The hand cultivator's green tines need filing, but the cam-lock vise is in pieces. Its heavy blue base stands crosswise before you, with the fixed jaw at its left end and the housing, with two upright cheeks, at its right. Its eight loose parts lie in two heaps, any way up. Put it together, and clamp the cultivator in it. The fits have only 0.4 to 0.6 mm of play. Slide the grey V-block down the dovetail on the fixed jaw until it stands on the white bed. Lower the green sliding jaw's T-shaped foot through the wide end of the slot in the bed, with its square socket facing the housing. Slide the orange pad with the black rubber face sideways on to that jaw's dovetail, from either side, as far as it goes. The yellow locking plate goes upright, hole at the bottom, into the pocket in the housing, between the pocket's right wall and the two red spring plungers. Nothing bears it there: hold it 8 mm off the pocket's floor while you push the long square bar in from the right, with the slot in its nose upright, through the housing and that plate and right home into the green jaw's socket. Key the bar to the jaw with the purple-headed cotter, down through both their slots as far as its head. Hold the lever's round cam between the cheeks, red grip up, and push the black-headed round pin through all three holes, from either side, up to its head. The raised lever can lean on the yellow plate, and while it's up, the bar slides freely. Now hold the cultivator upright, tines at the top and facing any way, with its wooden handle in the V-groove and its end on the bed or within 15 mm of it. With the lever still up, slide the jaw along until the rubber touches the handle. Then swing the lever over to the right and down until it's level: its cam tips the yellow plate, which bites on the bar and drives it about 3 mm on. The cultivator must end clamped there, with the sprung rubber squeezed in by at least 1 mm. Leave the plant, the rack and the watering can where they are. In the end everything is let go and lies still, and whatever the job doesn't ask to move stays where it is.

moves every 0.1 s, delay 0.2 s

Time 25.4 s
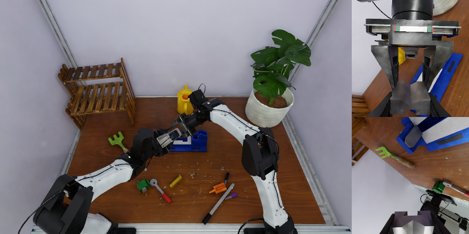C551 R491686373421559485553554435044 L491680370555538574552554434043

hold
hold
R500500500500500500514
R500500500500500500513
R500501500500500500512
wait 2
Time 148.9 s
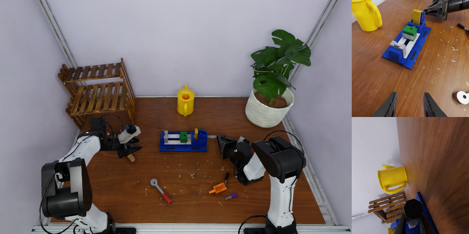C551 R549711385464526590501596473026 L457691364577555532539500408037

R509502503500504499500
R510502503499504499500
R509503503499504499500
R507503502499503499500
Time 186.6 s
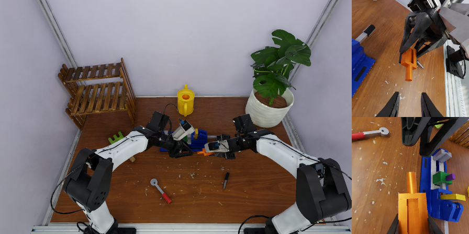C551 R531691355425565513486465593032 L514684351586551494521455413030

L505500505
L503499504
L501499502
hold
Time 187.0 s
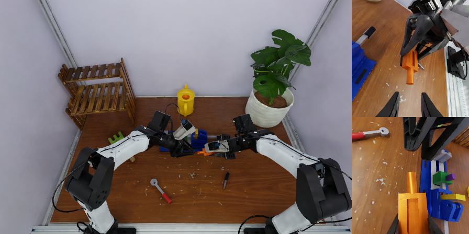C551 R531691355425565513486465593032 L515684352586551495520457412030

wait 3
L503502499
L506504499
L512507499
L514509499
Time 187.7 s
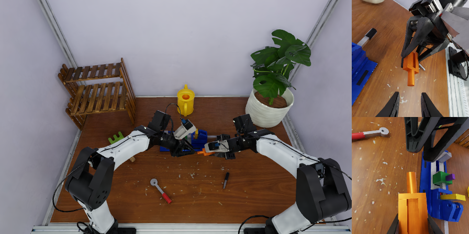C551 R531691355425565513486465593032 L516684352586551495520457412030

L513509500
L511508501
L508506502
L507506501
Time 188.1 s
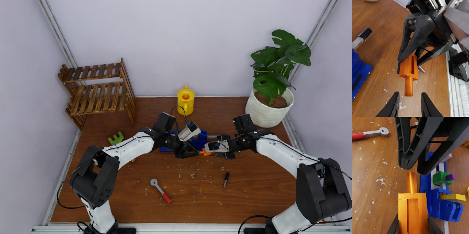C551 R531691355425565513486465593032 L520686351586551494520457412030

L507506501
L507506500
L506507500
L504505500
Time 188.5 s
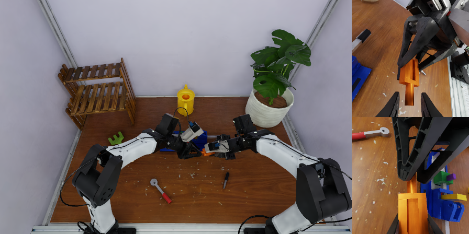C551 R531692354425565513486466593032 L523688351586551495520457412030

L501503501
L500503500
L499503500
L499503500
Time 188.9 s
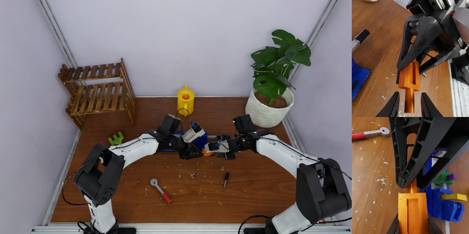C551 R531692354425565513486466593032 L524689351586551495520457412030

L499503499
L499503499
L499503499
L499503499
L499503499
L499503499
L499503499
L499502499
hold
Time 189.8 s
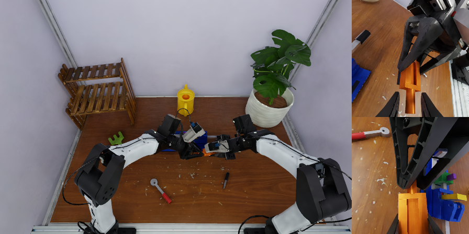C551 R531692354425565513486466593032 L524689352586551495520458412030

hold
hold
hold
L500500500499500499470
L500500500499500499470
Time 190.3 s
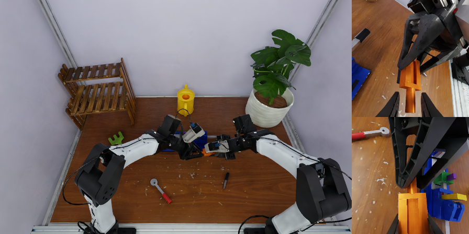C551 R531692354425565513486466593032 L524689351586551495520457412030

L500500500500501500489
L499500500500501500490
L499500500499500500490
hold
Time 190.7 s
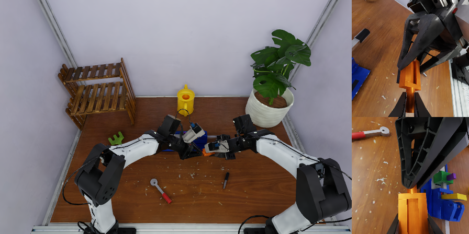C551 R531692354425565513486466593032 L524689351586551495520457412011

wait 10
R499499501500500500514
R499499501500500500513
R500499501500500500512
L501497501
L502494502503501498490
L502494502503501498490
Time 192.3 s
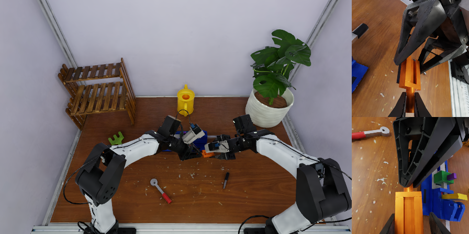C551 R531692354425565513486466593044 L524691350585552493521455413011

L502494502503501498490
L502494502503500498490
L502495503503500498490
L502495502502500498490
R502496500 L501496502
R505494499 L501497501
R512489498500501501500 L499499501502499501490
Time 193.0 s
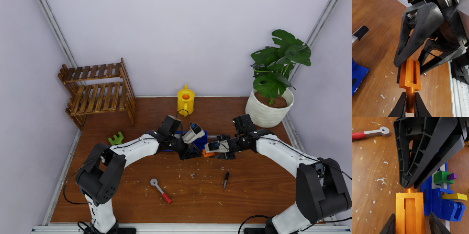C551 R531692354425565513486466593044 L524690351586551494520456413011

R518484498 L498500501503497503490
R521479499498504503500 L495504502506493506490
R521475499497507505500 L492507504509489509490
R519477501494511507500 L489510503512485513490
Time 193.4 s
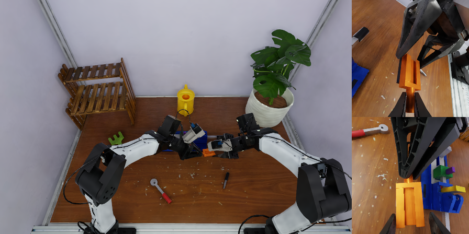C551 R536691355426566514489469594044 L524690351585552495521457412011

R517481503491515509500 L488511504513482515490
R516487507489518510500 L486513507514479516490
R516491509489520511500 L483514511515477516490
R517499509489520512500 L481514513516476516490
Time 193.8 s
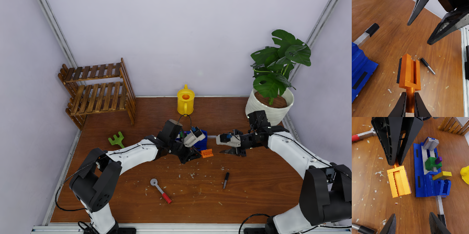C551 R543686358426564519503474597044 L523693350579560509533469411011

R517507508489521513500 L480513514516476516490
R516511507490519513500 L480511515517476516490
R514511508491518513500 L479510515517475516490
R510506507495513511500 L478509515517475516490
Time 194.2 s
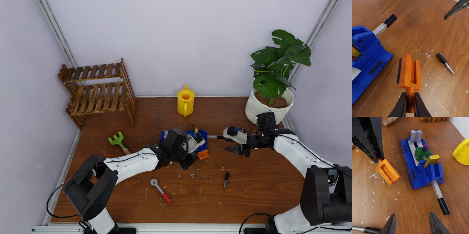C551 R551689361425560528529491595044 L519698351564569532553490416011

R506504506497510509500 L476509515517475516490
R502501503499505506500 L475508515518475516490
R500500501500502504500 L474509515518474516490
R499499500501501503500 L473511514518474517490
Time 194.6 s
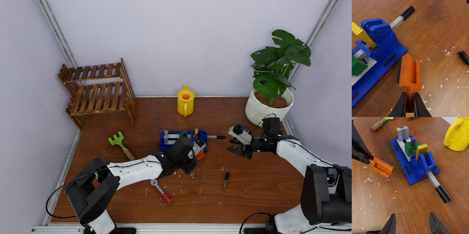C551 R554691363425557534541499591044 L517701352550572549565508424011

L472515513517473517490
L470517512517473518490
R499501498 L470515512518473518490
R499500498 L470511512519474518490
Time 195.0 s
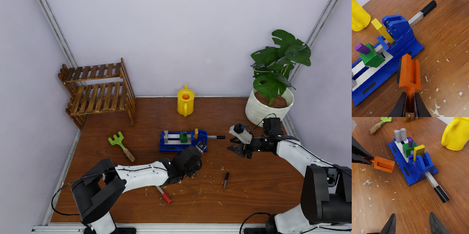C551 R554691363425556535543500590044 L513704354527568568575530441011

L472506512520474517490
R499498500 L473502512520474516490
R500498500 L473500510521474517490
L471501508520475518490
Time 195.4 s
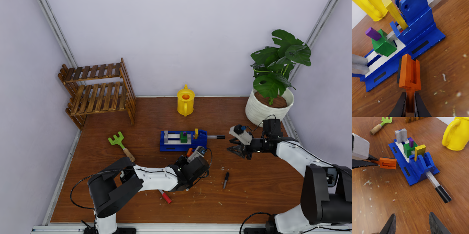C551 R554692363424555535543501590044 L510709355506562579578546458011

L470501505518477518490
L471499503516481516490
L473497504514484515490
L475495505514486514490
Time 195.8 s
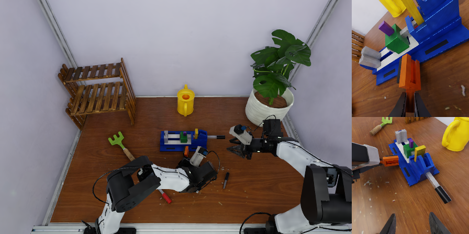C551 R554691363424554536543500590044 L506712358483549585578560481011

L479495504512488513490
L480495504510491512490
L481494504508493511490
L482494503507494511490
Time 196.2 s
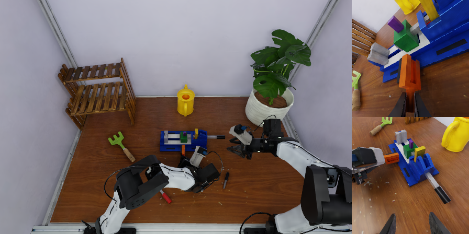C551 R554691363424554536543500590044 L505713359474543586576564491011

L484494502507495510490
L485495501506495510490
L485495500506496510490
L485496500506496509490
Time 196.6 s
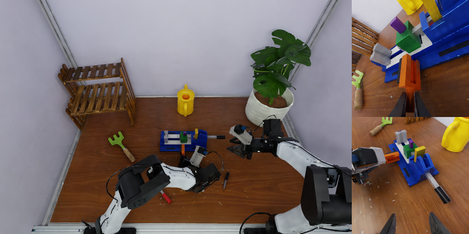C551 R554691363424554536543500590044 L504712360473542587576565493011

L485496500506496509490
L486496500505496509490
L488496500504497507490
L491496500503498505490
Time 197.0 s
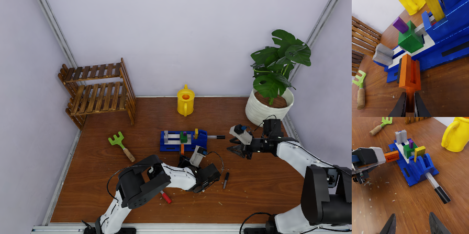C551 R554691363424554536543500590044 L503712360470539587574567495011

L495496501503498502490
L497498500
hold
hold
